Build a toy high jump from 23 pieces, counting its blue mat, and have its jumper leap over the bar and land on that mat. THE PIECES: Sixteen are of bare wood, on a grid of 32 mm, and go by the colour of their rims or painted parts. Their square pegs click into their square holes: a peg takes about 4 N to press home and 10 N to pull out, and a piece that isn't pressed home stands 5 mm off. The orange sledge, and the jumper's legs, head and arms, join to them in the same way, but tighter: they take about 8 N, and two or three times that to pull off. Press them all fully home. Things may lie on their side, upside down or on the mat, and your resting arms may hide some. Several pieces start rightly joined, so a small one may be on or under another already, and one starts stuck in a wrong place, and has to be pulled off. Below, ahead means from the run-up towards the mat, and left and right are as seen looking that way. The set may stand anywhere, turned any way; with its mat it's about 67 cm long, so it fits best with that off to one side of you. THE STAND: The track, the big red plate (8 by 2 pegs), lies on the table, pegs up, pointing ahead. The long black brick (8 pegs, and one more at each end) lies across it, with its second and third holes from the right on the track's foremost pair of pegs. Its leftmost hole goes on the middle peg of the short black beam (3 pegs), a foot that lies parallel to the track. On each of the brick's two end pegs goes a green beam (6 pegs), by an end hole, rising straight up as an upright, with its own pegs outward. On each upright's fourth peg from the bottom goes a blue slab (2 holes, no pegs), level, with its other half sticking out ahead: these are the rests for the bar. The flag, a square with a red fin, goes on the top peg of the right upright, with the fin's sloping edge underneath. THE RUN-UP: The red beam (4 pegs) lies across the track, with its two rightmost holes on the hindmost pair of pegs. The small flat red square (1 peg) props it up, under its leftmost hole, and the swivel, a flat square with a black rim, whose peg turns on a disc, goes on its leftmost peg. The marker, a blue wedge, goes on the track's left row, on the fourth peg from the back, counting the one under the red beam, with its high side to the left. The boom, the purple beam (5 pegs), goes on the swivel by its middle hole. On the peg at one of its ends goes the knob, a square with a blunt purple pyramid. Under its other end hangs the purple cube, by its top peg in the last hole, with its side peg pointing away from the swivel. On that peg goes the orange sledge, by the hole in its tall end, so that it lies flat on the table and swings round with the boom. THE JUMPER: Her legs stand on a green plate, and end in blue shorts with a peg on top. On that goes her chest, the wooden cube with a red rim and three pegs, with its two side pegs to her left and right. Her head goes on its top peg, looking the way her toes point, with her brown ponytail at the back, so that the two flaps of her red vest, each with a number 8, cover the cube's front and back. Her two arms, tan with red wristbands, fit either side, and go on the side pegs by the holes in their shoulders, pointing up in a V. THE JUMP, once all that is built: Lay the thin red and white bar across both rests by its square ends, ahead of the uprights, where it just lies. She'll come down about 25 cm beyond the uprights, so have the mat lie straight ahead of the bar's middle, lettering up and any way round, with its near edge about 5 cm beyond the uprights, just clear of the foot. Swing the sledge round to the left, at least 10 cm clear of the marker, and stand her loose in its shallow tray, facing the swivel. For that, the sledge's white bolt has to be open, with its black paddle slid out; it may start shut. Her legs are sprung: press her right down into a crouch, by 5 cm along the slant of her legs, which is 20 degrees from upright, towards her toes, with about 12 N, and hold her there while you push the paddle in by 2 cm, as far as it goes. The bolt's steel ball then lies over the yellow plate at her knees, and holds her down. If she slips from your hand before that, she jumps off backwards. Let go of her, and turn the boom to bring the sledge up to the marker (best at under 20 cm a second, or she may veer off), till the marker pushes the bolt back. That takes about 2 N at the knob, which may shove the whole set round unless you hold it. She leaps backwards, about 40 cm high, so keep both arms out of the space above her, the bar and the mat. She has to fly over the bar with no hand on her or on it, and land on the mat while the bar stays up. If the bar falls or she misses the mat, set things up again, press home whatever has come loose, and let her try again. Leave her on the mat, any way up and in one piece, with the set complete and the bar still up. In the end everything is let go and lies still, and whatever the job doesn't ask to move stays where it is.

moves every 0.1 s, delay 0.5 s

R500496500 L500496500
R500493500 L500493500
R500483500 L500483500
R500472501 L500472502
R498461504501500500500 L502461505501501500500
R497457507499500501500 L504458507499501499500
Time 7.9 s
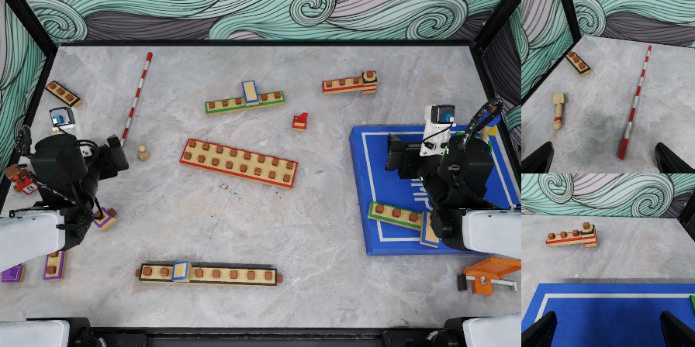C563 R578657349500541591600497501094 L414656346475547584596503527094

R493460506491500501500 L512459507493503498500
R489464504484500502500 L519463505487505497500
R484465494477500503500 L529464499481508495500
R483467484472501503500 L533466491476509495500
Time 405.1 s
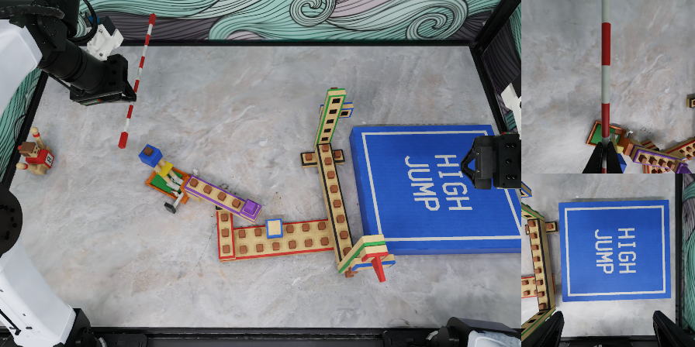C563 R585617311502591542600498499082 L441638358532591526595468496006

L543464496509499483495
L548467493508499482495
L540467494508500484495
L542464495509501483495
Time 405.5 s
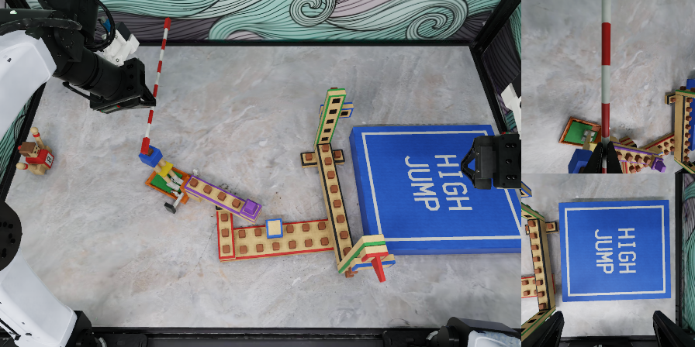C563 R585617311502591542600498499082 L452637355540588526591459498006

L543462495509500482495
L549462493509500481495
L554460490509500480495
L555458490509501479495
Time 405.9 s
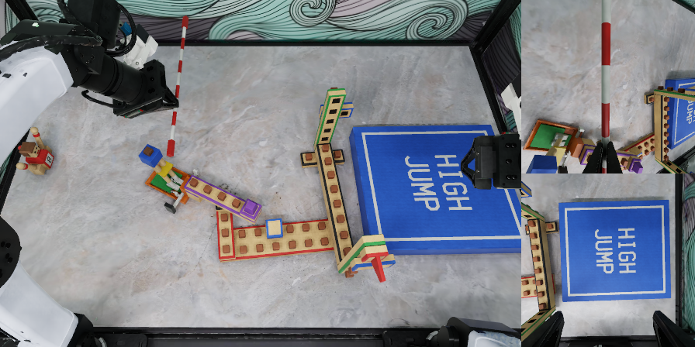C563 R585617311502591542600498499082 L463635353548583528587450499006

L551456492509500479495
L549454492509500478495
L549453490509500478495
L548452489508500478495
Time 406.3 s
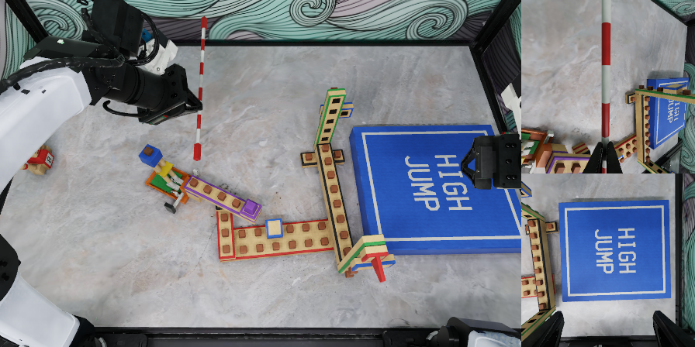C563 R585617311502591542600498499082 L474634350556577530581441500006

L548450488508501477495
L547449488509500477495
L544450487508500478495
L544449486508500478495
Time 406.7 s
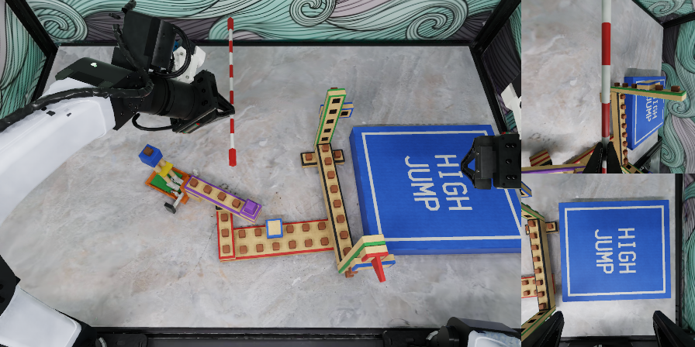C563 R585617311502591542600498499082 L489632347565569532573431500006

L544447486509500478495
L540448486509499478495
L540449485509499478495
L540449484508499477495
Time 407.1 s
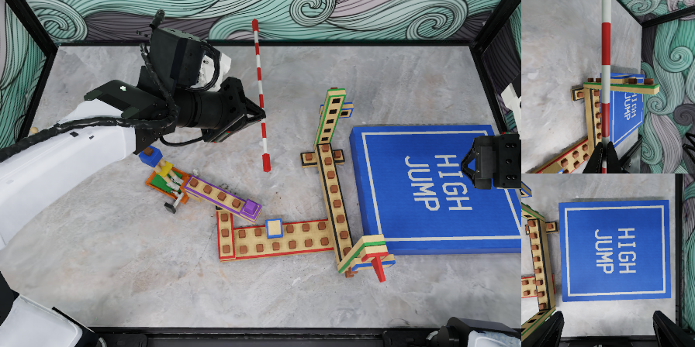C563 R585617311502591542600498499082 L503630342574559533562422501006

L538449485508499478495
L539453483507499477495
L539459482507499477495
L538466482505499479495
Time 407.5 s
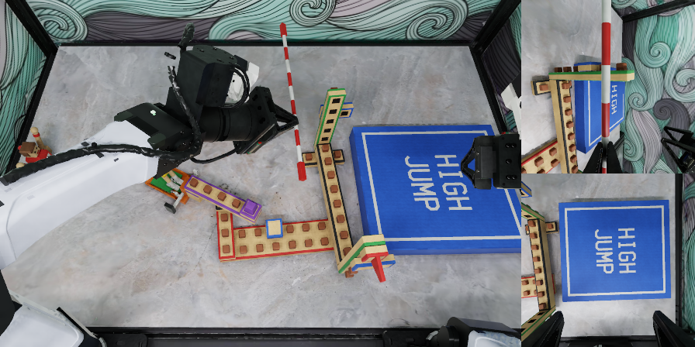C563 R585617311502591542600498499082 L516626337581548533551414501006

L537474480504499479495
L536477479504499479495
L534478478504499479495
L529484477504499479495
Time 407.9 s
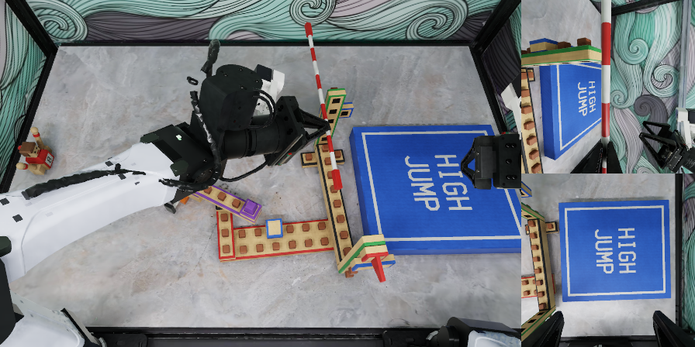C563 R585617311502591542600498499082 L528621331587535535537407500006

L524488477504499479495
L520491478504499480495
L514491481504499482495
L509487485504499483495
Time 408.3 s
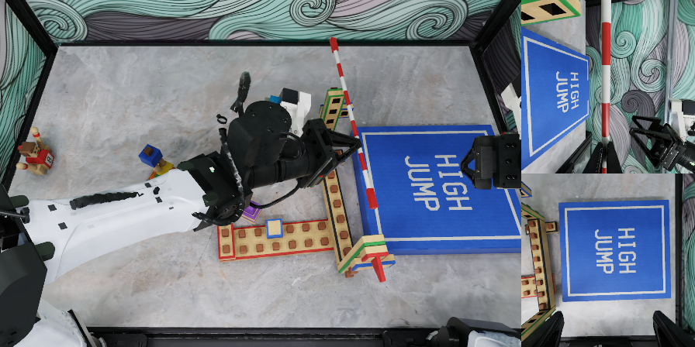C563 R585617311502591542600498499082 L540623323591524535525403501006

L504484489504500484495
L503482492505500486495
L503482492505501488495
L504480493504501489495
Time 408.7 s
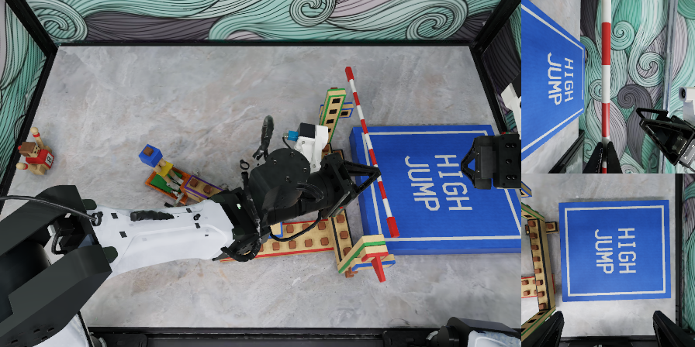C563 R585617311502591542600498499082 L548631314592516535516401503006

L504480493504501490495
L503481494504501491495
L502484493504502492495
L502486493504502493495
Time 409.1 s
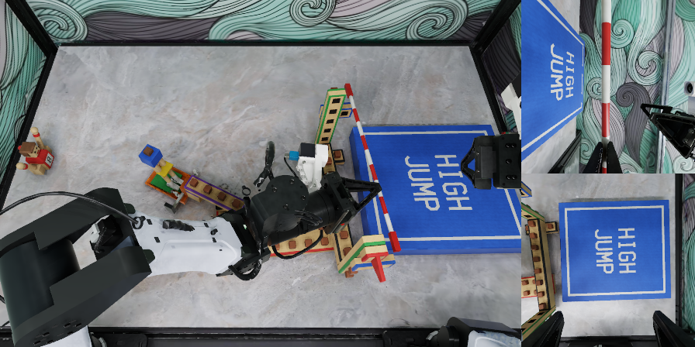C563 R585617311502591542600498499082 L548637311592510537509401504006

L502487493503502493495
L503484494503502493495
L504481495503502493495
L504479496504502493495
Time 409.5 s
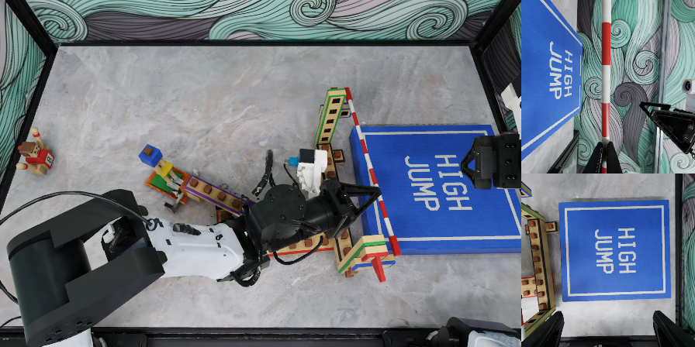C563 R585617311502591542600498499082 L549638310592507538506400504006

L504479496504502493495
L504480496504502494495
L504480496504502494495
L503482496503502495495
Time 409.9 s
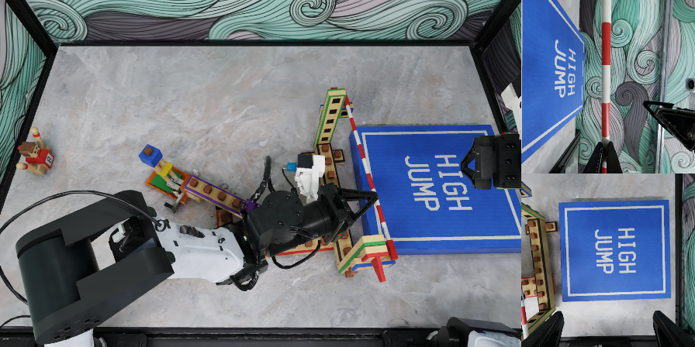C563 R585617311502591542600498499082 L548640309592507538505400504006

L503484498503502496495
L502487499502502497495
L502489499502501498495
L502490500
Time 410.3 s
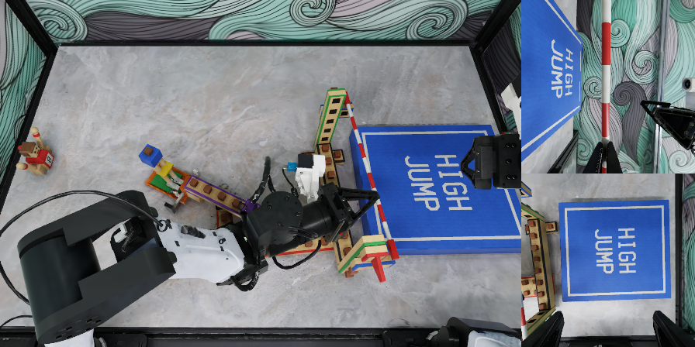C563 R585617311502591542600498499082 L548639309593504538503400503006

L501491500
L501492499
L500494499
L500495500
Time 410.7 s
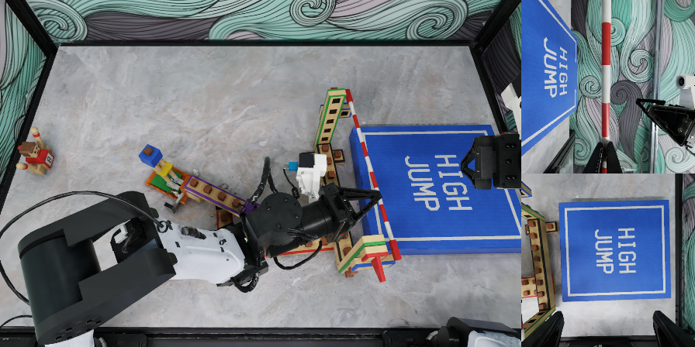C563 R585617311502591542600498499082 L549637308593502537501400502006

L500496500
hold
hold
hold
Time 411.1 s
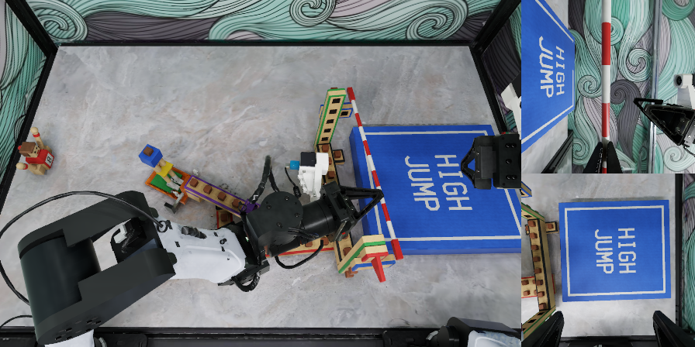C563 R585617311502591542600498499082 L549636308593501537500400502006

hold
hold
hold
hold
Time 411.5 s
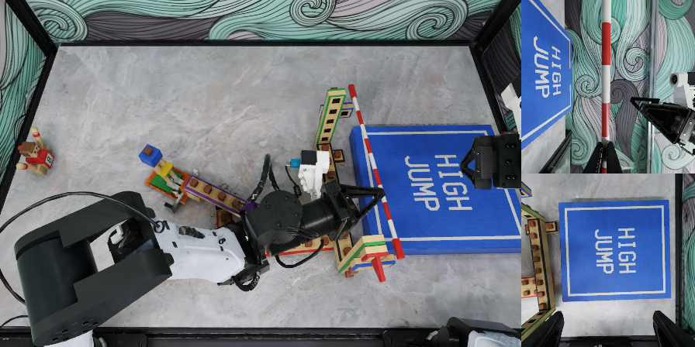C563 R585617311502591542600498499082 L549635308593499536499400501006

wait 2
L496507499
L492511497
L490514497
L490515496499501501495
L493514498
L495514498
L496517499
L496519500
L496523501
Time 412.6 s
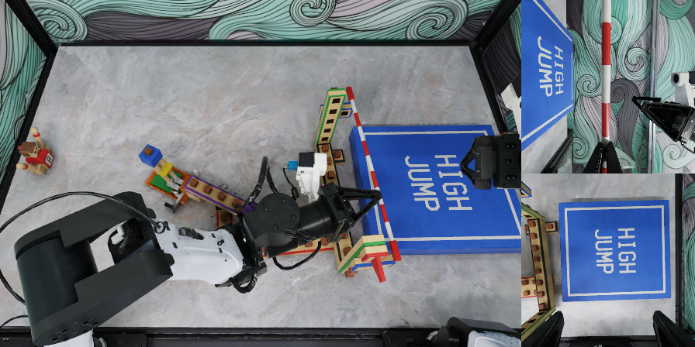C563 R585617311502591542600498499082 L548636308593500536500400501006

L496528501498499502495
L496527501498499503495
L496525501498499503495
L496521501498499502495
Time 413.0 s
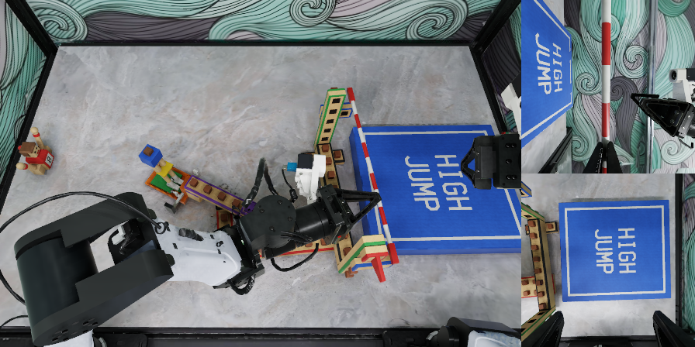C563 R585617311502591542600498499082 L548635307594498535498400500006

L496519501
L496521501498499503495
L496521501498499503495
L496519502498499503495
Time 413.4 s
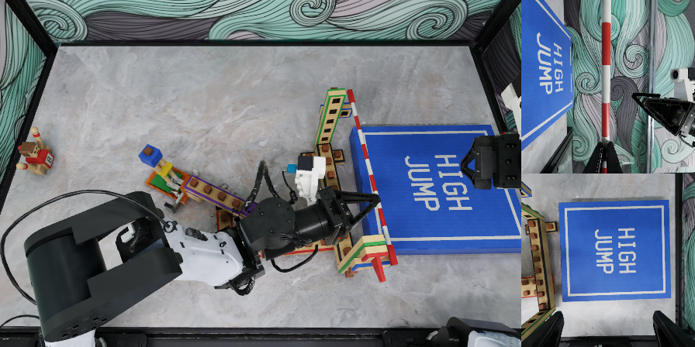C563 R585617311502591542600498499082 L548637307594497535498400499006

L497512502
L498503502
L499498502
L499498502
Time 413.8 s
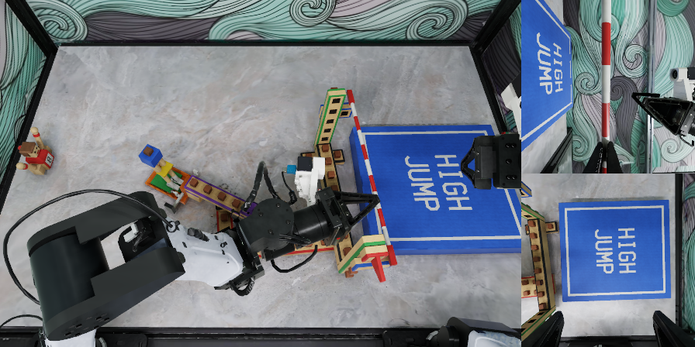C563 R585617311502591542600498499082 L547638306594497535497400499006

L499499502
hold
hold
hold
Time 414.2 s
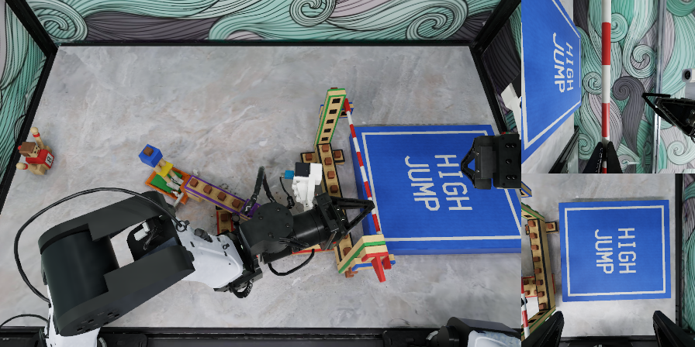C563 R585617311502591542600498499082 L547642306594500535500400501006

hold
L501501499
L501503499
L500502500500500500522
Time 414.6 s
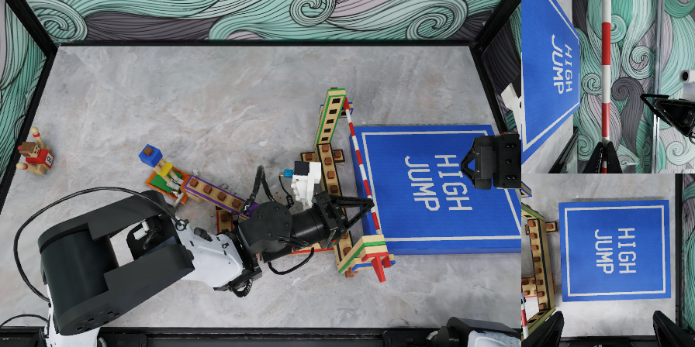C563 R585617311502591542600498499082 L547642307594500535499400500006

L501502499500500500522
L497503498500500500517
L494504497
L485504493
L479501491
L472492495499498501500
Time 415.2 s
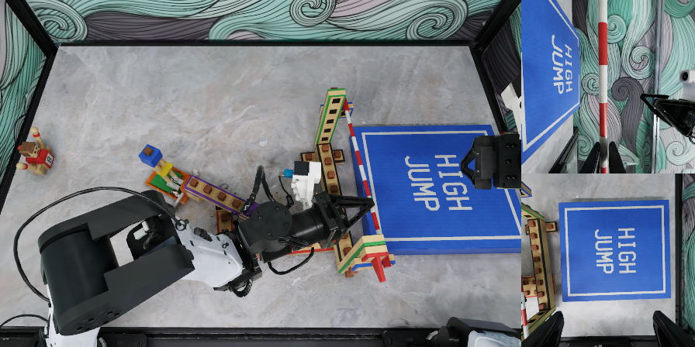C563 R585617311502591542600498499082 L547642307594499535499400500018

L469477500500496500500
L468466512499492501500
L468470520496490505500
L473484521494490507500
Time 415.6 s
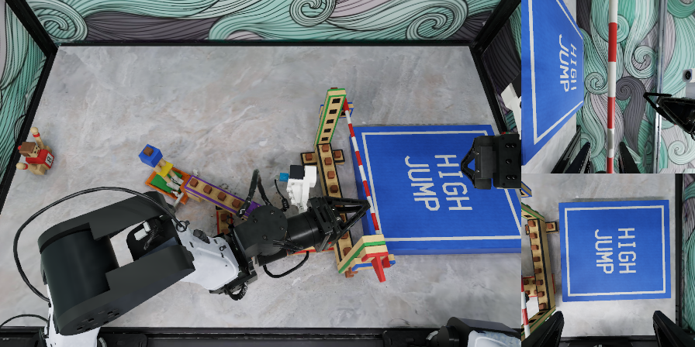C563 R585617311502591542600498499082 L544645305594502535502400502027

L472498524491489510500
L471508526489489513500
L468511530488488514500
L465508532489488512520
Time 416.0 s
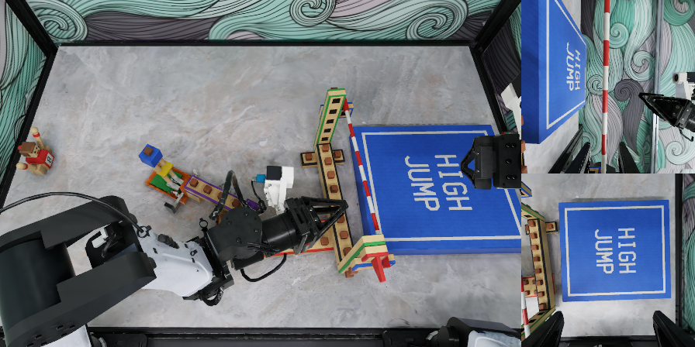C563 R585617311502591542600498499082 L534640306592503539502400502027

L466506531489489511520
L468505531489489510510
L479500521492493507500
L479499519493494506500
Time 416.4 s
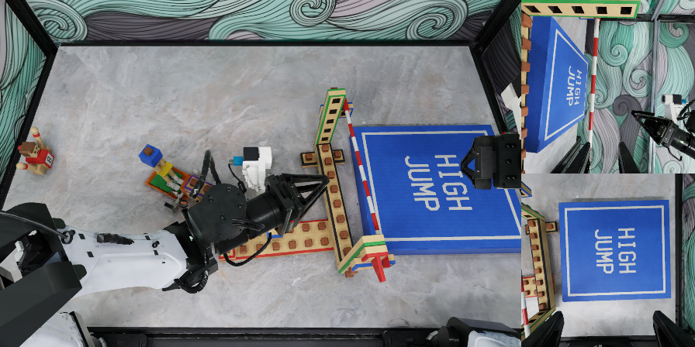C563 R585617311502591542600498499082 L525635314586511549508401508027

L476500520492493506500
L469498526492491507500
L478494519494494505500
L477493517494495505500
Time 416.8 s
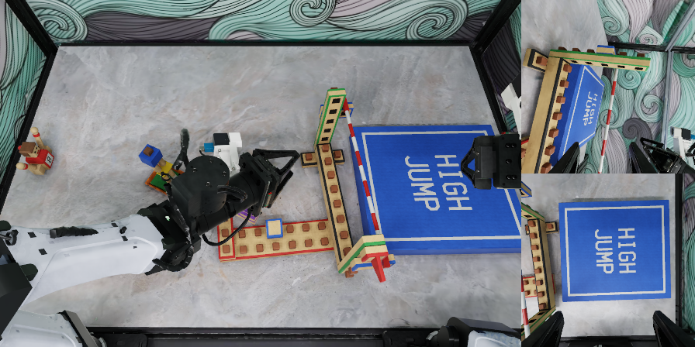C563 R585617311502591542600498499082 L513638325577525558517403519046

L475495516492495506500
L467495522491493507500
L476493516494495506500
L475495512494495506500
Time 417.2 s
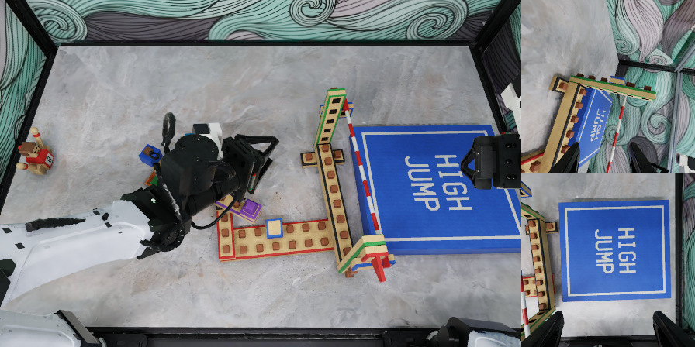C563 R585617311502591542600498499082 L504640333569535564521406528046

L472497511492495508500
L464495516492493509500
L472491513495495507500
L472493510494496507500
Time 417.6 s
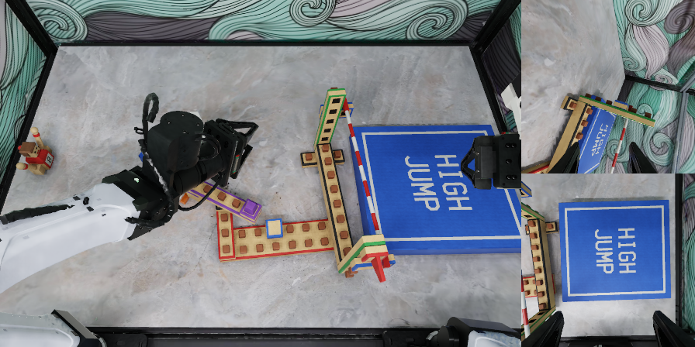C563 R585617311502591542600498499082 L495640340561543567523410537046

L469497508492495508500
L461495513491493509500
L471495509493495508500
L471500505491496508500
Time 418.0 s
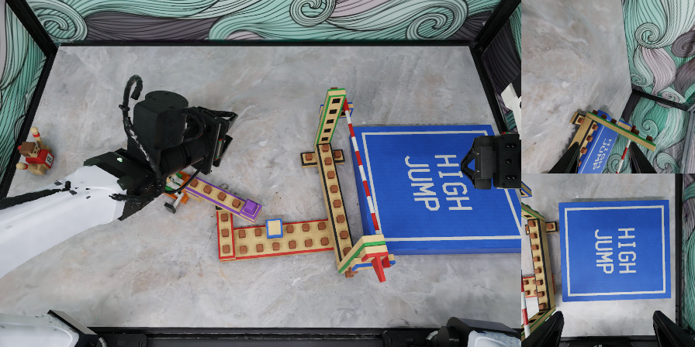C563 R585617311502591542600498499082 L485641346552552567525415546046

L467506503489496509500
L458508507487493510500
L468507505489495508500
L470509501489496509500
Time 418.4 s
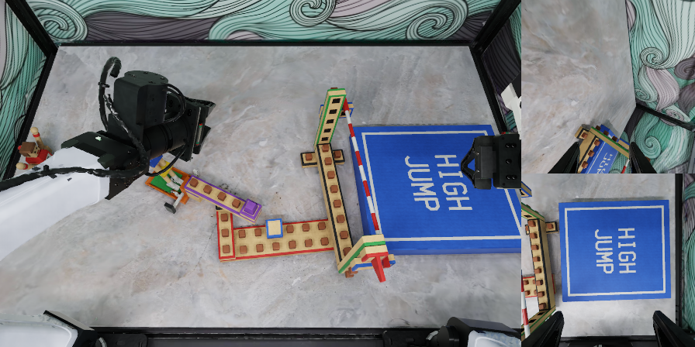C563 R585617311502591542600498499082 L475640351544559568525419553046

L466511499488496510500
L457511502487493511500
L465508501489495509500
L465509498488495509500
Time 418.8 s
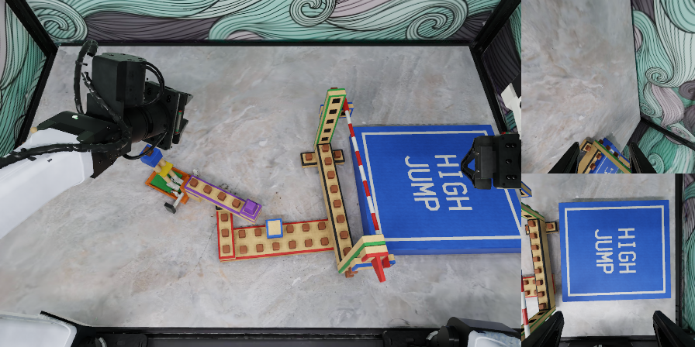C563 R585617311502591542600498499082 L464640355535566566526425561046

L464510495487495509500
L455511496486493510500
L465509495489495509500
L465510493488495509500
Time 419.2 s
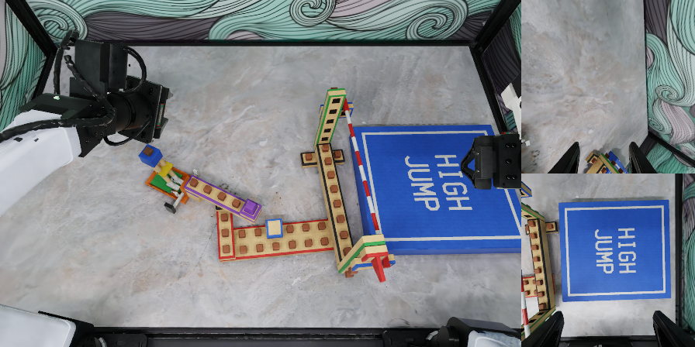C563 R585617311502591542600498499082 L453642357526574562526433570046

L464510491486496509500
L455510492485494510500
L463508492488495509500
L465509488487496509500
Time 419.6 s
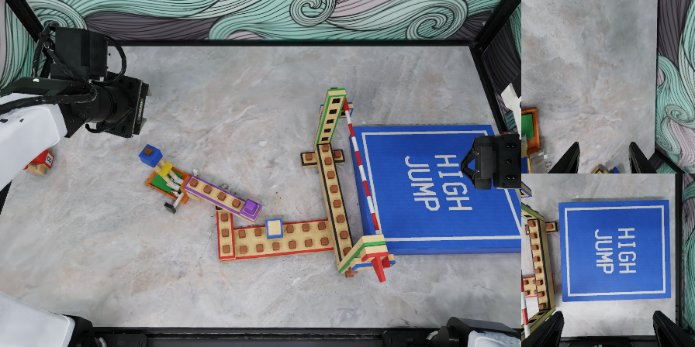C563 R585617311502591542600498499082 L442644358517581556524441577046

L464510486485496509500
L456509487484494509500
L463508487487495508500
L465508483486495508500
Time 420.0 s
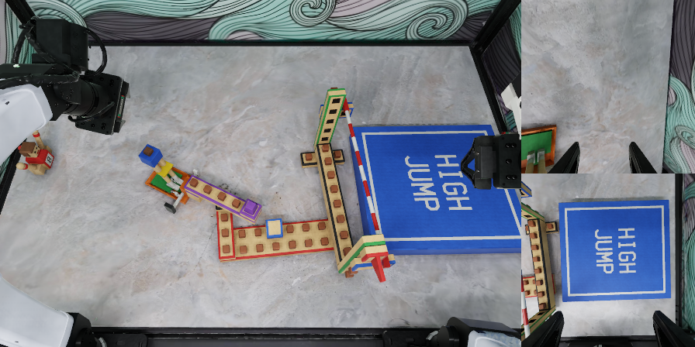C563 R585617311502591542600498499082 L430646359509587549522450584046

L465508481484496508500
L457507482483495509500
L464506483486496508500
L465506479485496508500
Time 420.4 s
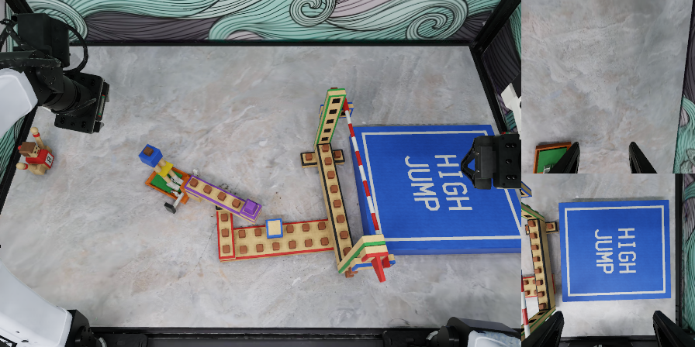C563 R585617311502591542600498499082 L419649358500591541519460590046

L465506478484496508500
L459506479483494508500
L465505480485495507500
L469505478485496507500
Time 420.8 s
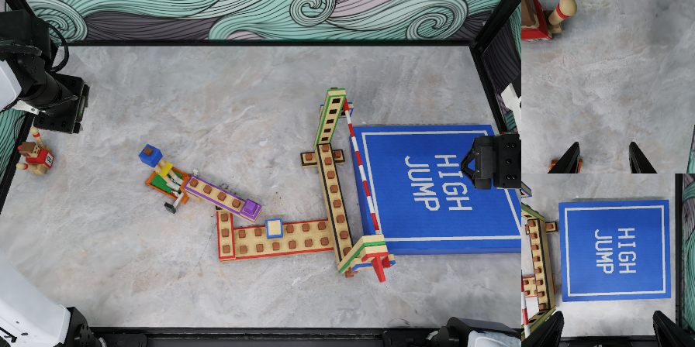C563 R585617311502591542600498499082 L407651356493595532515469594046

L475503479485498506500
L476502481486498506500
L476503481487497505500
L480502481488498505500
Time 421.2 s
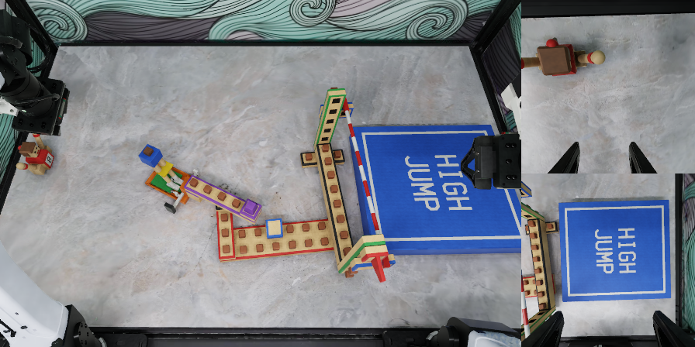C563 R585617311502591542600498499082 L396653354486596522510479597046

L485501483489499504500
L488500485490499504500
L490500486490499503500
L489501485490499503500
